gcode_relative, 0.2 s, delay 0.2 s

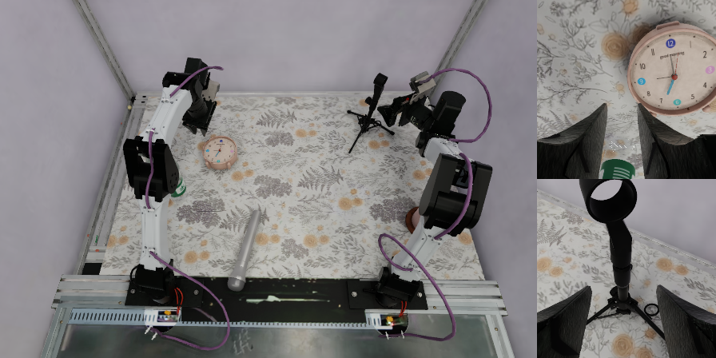R 525 -346 193, 84 52 -12, 53 -85 1, 59. L 484 244 117, 33 2 -94, -26 -96 -11, 27. Camera -183 -4 945, 51 3 -86, 2 -100 -2

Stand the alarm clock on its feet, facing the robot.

T1 G91 G1 X0.0 Y0.0 Z0.0 A0.0 B0.0 C0.0 S60.4
T2 G91 G1 X0.9 Y-0.5 Z-4.5 A-0.2 B0.7 C0.2 S27.0
